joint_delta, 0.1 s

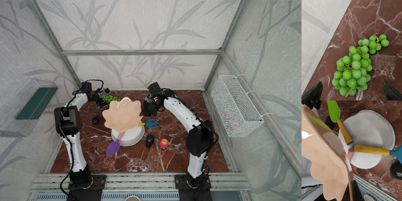R joints 30 106 102 -62 -34 41, 321 -4 222, 0 66 -75, -6 -75 -66, 4. L joints 7 129 104 -30 30 66, 566 296 96, 56 -43 -71, -81 -48 -34, 93. Camera -126 -63 886, 64 0 -76, 0 -100 0

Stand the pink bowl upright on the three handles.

R500497486511500500496 L501585659362519482501
